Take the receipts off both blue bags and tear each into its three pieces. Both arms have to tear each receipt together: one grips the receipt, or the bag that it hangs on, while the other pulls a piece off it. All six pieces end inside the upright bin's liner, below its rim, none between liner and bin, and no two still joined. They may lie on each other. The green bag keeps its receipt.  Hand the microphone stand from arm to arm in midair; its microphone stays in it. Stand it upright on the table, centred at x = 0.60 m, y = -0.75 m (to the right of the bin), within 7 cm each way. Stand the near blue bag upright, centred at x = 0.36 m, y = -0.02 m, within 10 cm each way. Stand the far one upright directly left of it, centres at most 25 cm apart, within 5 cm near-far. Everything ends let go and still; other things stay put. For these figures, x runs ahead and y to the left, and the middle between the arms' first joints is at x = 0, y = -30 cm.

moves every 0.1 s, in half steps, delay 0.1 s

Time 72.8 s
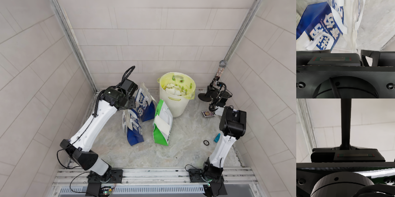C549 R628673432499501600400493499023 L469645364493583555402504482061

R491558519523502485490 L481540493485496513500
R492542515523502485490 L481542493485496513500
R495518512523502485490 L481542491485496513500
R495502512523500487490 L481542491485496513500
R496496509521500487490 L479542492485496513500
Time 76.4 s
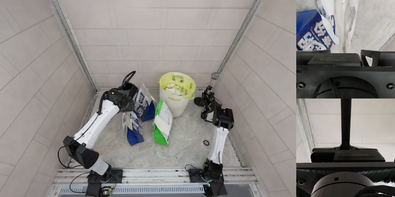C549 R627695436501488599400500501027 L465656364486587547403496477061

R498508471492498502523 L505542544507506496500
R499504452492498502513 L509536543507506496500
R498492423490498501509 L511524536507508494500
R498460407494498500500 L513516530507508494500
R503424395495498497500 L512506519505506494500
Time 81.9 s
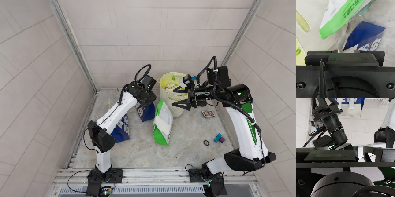C549 R530605342410539518485511402073 L507654377528584546423549458032

R505514476485498498500 L526480503505506490500
R506514477485498498500 L522484498504506491500
R506516477485498498500 L520484498504506491500
R506514477485498498500 L520484498504506491500
R506514477485498498500 L520484498504506493500
R506514477485498498500 L520484498504506493500
R505514476485498498500 L520484498504506493500
R506514477485498498500 L520484498504506493500
R506514477485498498500 L520484498504506493500
R506514477485498498500 L516484499504504493500
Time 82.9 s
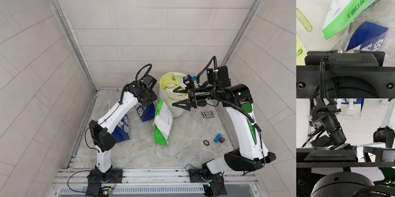C549 R530605342410540518485511402073 L508653378530584546424550459032

R504514478485498500500 L513486500502504493500
R504512478487498500500 L507490502
R505512480487498500500 L504492501
R505510480487498500500 L502494501
R504510478487498500500 L501494502
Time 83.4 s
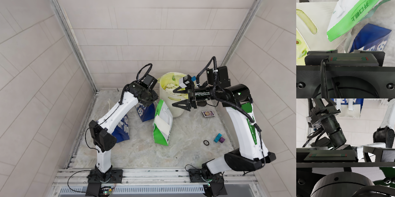C549 R530606342410540518485510402073 L510652377533583546424552460032

R505510480487498500500 L501496502
R505510480487498500500 L501496502
R505510480487498500500 L501496502
R505510480487498500500 L501496502
R505510480487498500500 L499496502
R505510480489498499500 L501496502
R503506482492498500500 L501496502
R502504487494498500500 L501496502
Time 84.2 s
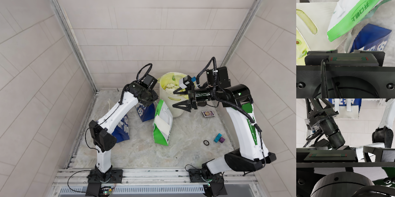C549 R531607340410541517485507401073 L510652377533582546424552461032

R500504492 L501496502
R500504494 L501496502
R499502496 L501496502
R499502496 L501496502
R499502496 L501496502
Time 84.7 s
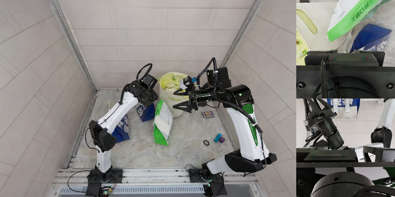C549 R531607340410541516485506401073 L511652377533582546425552461032

L499496502
L499496502
R499500496
hold
hold
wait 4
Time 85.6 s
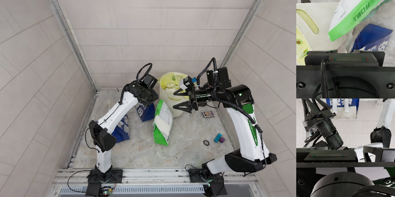C549 R531607339410541515485505401073 L511651377534582546425553461032

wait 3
L501506502
L504510505499500502500
L505520511497500503500
L509532516495498506500
L507540517493498506491
L508542519493498506491
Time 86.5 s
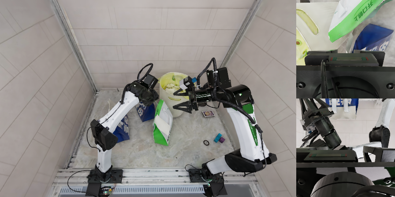C549 R531607339410541515486505401073 L512654379533583545424552461030

L506534519495498506489
L506528519497498503494
L505524515497498503493
L502520514
L500516513
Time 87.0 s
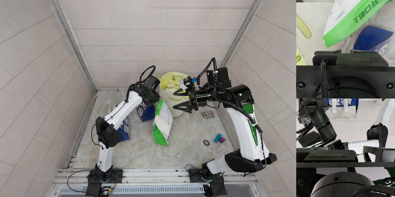C549 R531607339410541515486505401073 L514660381531585542423548459015

L498514509
L496510507
L496510507
L495510506497498503486
L495512504497498503486
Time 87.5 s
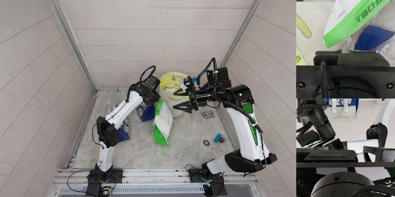C549 R531607339410541515486505401073 L514660382531585543423549459009

L495512504
L492512500
L492512500
L492512500
L492516502497498505500
L493520506495496506500
L496528509495496506500
L498536515493496506500
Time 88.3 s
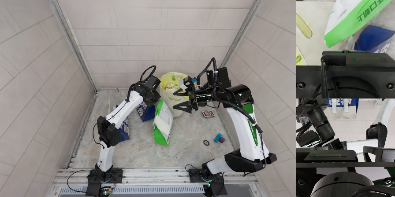C549 R531607339410541515486505401073 L515660383531585543423549459000

L496540516492496507500
L497540518493496506500
L493528510495496506500
L491514505497496505500
L492508502
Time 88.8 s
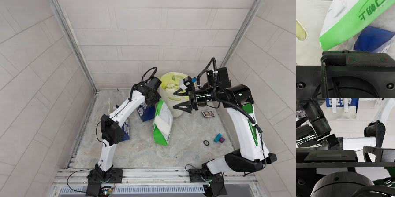C549 R531607339410541515486505401073 L515665385530587541422546458000

L492508502
L492510502
L490514501497496505500
L490514501497496505500
L490514501497496505500
L490514501497496505500
L490514501497496505500
L492514500497496503500
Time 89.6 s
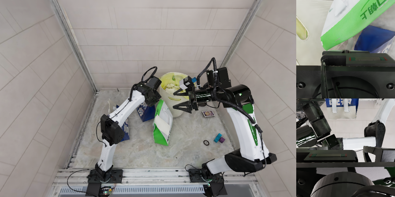C549 R531607339410541515486505401073 L516664385530586541422547458000

L492514500
L493514498
L493512498
L496510499
L496506499
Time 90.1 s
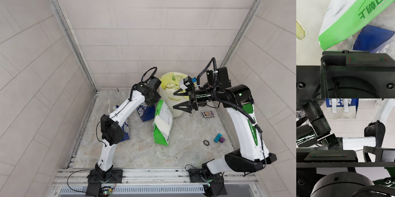C549 R531607339410541515486505401073 L515665385529587541422546457000

L496506499
L496506499
L496506499
L496506499
L496506499
L496506499
L498506499
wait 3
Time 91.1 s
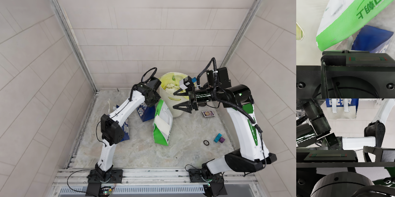C549 R531607339410541515486505401073 L515666385528587540422545456000

hold
L500492500504500501500
L502486499510498499500
L503468495522494496500
L504444491533490492500
L496408480552486491500
L497378474568488489500
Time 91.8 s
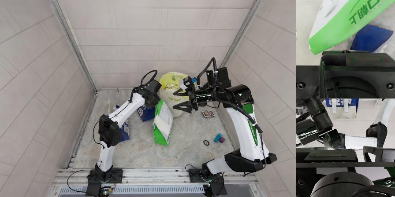C549 R531607339410541515486505401073 L513669384525585546423546456000

L490362459579494491500
L485352455584498494500
L479352442584510502500
L476356432582518509500
L478364417574532518500
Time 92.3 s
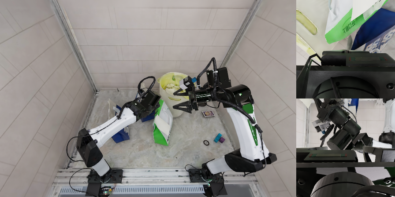C549 R531607339410541515486505401073 L510653371526562574421558479000

L483368405568544526500
L490380409560556528500
L494400414553564532500
L502426435544572531500
L513446446538580529500
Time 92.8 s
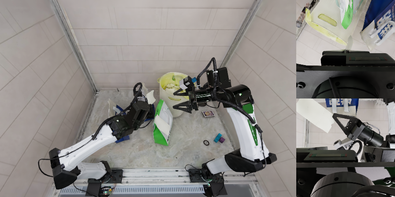C549 R531607339410541515486505401073 L505634354542539582414545522000

L521462458533588526500
L524468462531592522500
L529470456530598518500
L532466447530604516500
L532462439529608514500
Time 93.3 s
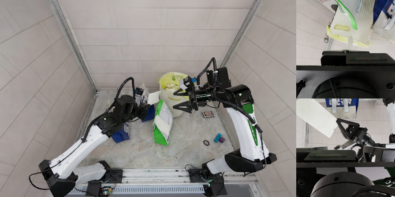C549 R531607339410541515486505401073 L504632352567539563426528562000

L533456434529612514500
L529456429528612511500
L522460425526610509500
L515464425523602506500
L509466424520596503500
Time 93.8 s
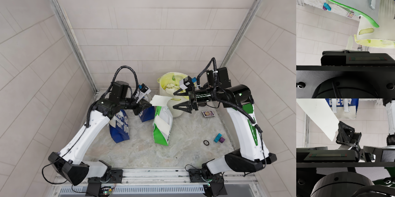C549 R531607339410541515486505401073 L507628349587544523469513594000

L504472428516580499500
L499476434513568496500
L498486444510548499500
L500490458511534501500
L501490466508522498500
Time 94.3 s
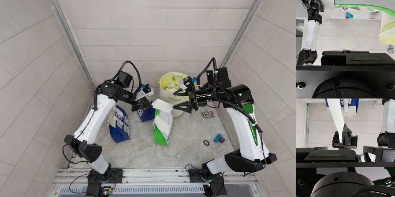C549 R531607339410541515486505401073 L508627344587549493505505600000

L500486473505516494500
L502482479502512493500
L505480480502510493500
L507478481504510491500
L506478484504508491500
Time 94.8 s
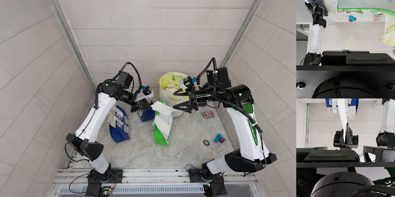C549 R531607339410541515486505401073 L507628343585551490510504599000

L506478484504508491500
L506478484504508491500
L506478484504508491500
L506478484502508491500
L506478484502508491500
L506478486502508491500
L506478486502508491500
L506480486502506491500
L506482486500506492500
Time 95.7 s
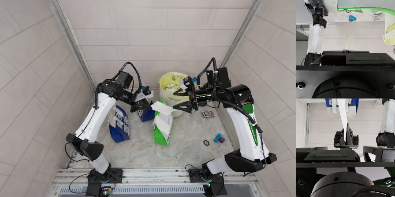C549 R531607339410541515486505401073 L507627343586551490510503599000

L506482486500506492500
L506482486500506492500
L506482486500506492500
L506482486500506492500
L505484488500506492500
L505486490500506494500
L504488493
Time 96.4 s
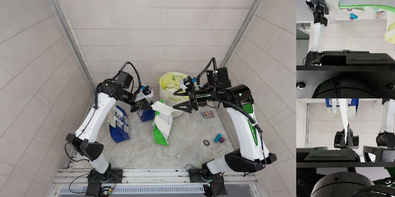C549 R531607339410541515486505401073 L507626342586549488512504599000

L502490493
L501494496
L501498496
L501498496
hold
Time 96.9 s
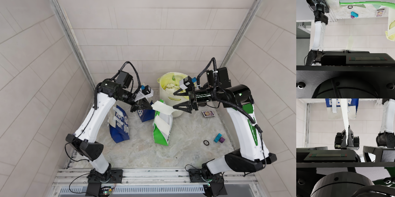C549 R531607339410541515486505401073 L507625341587548488513503599000

hold
hold
hold
hold
hold
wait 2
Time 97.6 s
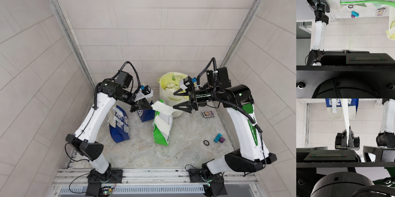C549 R531607339410541515486505401073 L507625341587547487513503599000

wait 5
R494502500501498498500
R486504502
R470508505504496491500
R457514509506494484500
R446518514507494481500
R444530514505496480500
R450538513503500482494
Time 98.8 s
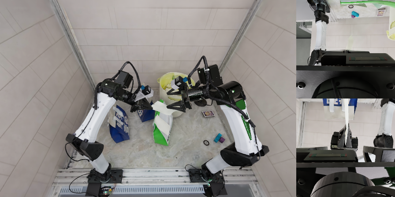C549 R522607339412545511493509401073 L507625341587547487514503599000

R454538514502502487494
R463530515502506491485
R464528519501506496488
R473524521501506498488
R477520519499506498494
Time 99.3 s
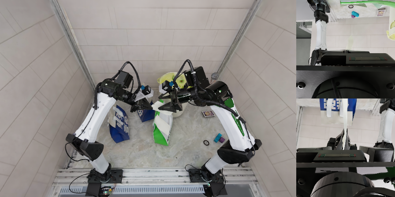C549 R514613339415551509495510401055 L507625341587547487514503599000

R486510517
R491506511
R495508510500504500460
R494508508500502500460
R496508507499502498468
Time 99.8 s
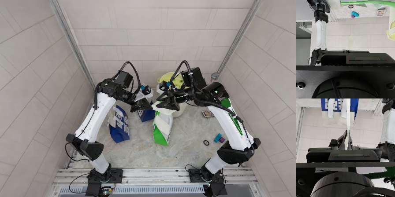C549 R512614341415551511494510401022 L507625341587547487514503599000

R497504505502502499488
R496502509
R498502507
R498502507508500500500
R498502507508498500500
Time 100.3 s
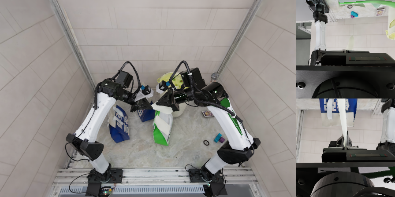C549 R512615341415552510492506401001 L507625341587548488514501599000

R498502507508498500500 L501500498498500501536
R498502507508498500500 L501500498498500501536
R498502507508498500500 L499500498498498501523
R498504507506500498500
R498504507
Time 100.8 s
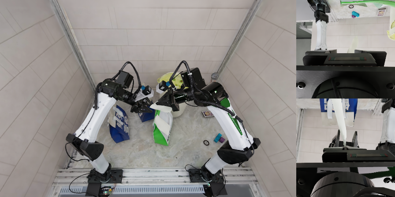C549 R512615341415552510493508401000 L508625341587548487514503599035

R498504507
R498504507 L491500505503500497500
R498502507 L485500505503500495500
R498500509504502501500 L475500507500502487500
R501498512504504505500 L466502512500502479500
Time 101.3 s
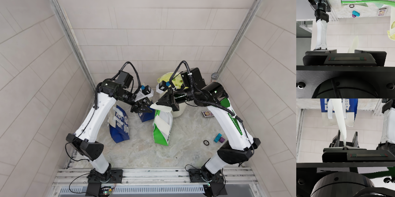C549 R512615341415552510493508401000 L507625341587546486514504599035

R505492524500508513500 L480498518500504471500
R510486528497512520500 L498492521502506464500
R518466534496516530500 L524486526505510459500
R520452534496518537500 L537484533507508458500
R518442532495520541500 L541480532507508460500
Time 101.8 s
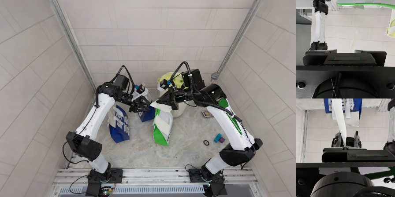C549 R513617346413547515485503401000 L506628346594531483515509598035

R516440533494518543500 L538476531508506464500
R514444533495518541500 L534470523510506470500
R514446533497516538500 L527468519511504474500
R509452524499512532500 L518472518511500482505
R509456516502510527500 L509478516513498488505
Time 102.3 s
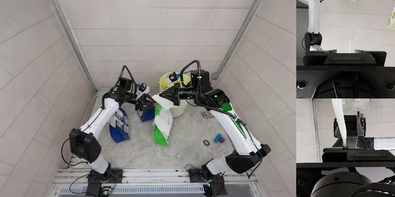C549 R516611353408530524473493404000 L513630351597514480519509598036

R506464507503506518500 L503478510512496492500
R508472500504504513500 L501484504511498495500
R508476498505502509500 L499490502507498496500
R509482495504502507500 L498492501508498498500
R509484495504500505500 L498494501508498498500
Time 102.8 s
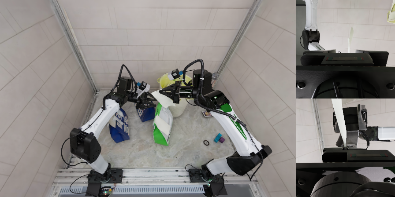C549 R516608355406523527470490405000 L514628353597511480519506598040

R509486495506500505500 L498494499506496498500
R509488495505502503500 L498496501506496498500
R507488496505502503500 L498496499506496498500
R508488498 L498492499508498500500
R508488498 L498492499508498500500
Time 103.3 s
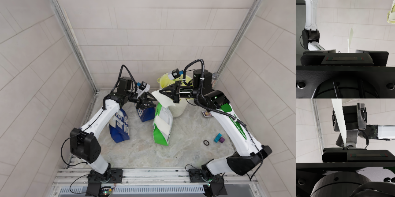C549 R516608355406523526471489405000 L514628353597510480519506598040

R507488496 L498490499508498500500
R507488496505502503500 L498488501510498499500
R510488497505502503500 L498488501510498497500
R510488497505502503500 L498488501510498497500
R507488496 L498488501510496497500
